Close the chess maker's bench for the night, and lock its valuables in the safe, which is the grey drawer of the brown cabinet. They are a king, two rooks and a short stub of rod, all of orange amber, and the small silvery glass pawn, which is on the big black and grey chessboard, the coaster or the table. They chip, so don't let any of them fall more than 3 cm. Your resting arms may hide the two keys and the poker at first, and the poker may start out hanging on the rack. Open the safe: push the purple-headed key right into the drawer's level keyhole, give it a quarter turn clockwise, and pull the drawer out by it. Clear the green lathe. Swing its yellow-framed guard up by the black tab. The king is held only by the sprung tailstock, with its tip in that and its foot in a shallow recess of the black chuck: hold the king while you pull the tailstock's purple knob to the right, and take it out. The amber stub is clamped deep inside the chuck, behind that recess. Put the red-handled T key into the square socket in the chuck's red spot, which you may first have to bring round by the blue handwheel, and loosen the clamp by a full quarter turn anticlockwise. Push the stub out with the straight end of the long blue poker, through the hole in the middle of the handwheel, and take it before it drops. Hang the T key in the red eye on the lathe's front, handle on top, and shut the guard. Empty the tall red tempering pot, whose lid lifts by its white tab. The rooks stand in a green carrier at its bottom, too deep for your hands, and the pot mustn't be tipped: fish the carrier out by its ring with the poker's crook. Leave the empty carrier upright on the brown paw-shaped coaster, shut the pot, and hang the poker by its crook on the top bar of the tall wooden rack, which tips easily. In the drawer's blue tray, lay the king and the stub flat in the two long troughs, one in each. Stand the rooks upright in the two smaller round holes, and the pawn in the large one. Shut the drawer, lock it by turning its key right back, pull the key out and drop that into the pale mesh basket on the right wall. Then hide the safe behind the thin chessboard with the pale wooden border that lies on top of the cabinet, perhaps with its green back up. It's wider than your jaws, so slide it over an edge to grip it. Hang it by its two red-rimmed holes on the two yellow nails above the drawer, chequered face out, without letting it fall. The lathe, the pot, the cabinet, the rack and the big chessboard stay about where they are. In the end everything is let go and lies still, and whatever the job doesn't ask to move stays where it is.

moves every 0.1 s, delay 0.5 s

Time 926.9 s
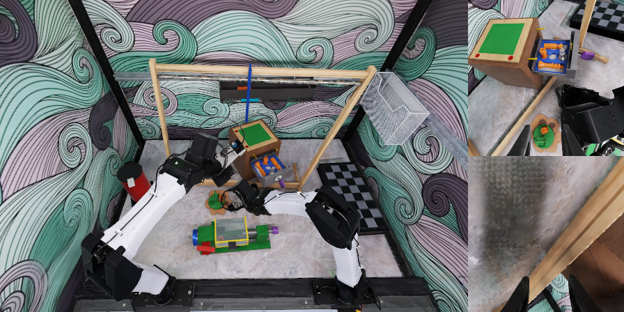C550 R519713376508570571453440565037 L494654366553567552557517420030

L484516504496507494500
L480514502497508491500
L471515506498507489500
L479514503498505492500
L483512499499506490500
